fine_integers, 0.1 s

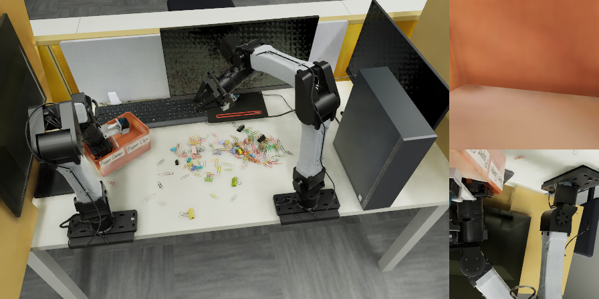R 238 -6 245, -27 83 -48, -90 -40 -18, 31. L 276 320 38, 26 -12 -96, -87 -45 -18, 31. Camera -559 16 977, 64 -8 -76, -12 -99 0
23775,-615,24467,-19463,11152,9820,3146,27563,31961,3804,-26065,16258,-4504,3091

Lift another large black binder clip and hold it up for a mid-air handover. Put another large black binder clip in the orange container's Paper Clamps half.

23688,-721,24567,-19478,11136,9749,2028,28068,31485,4226,-25983,16326,-5081,4591
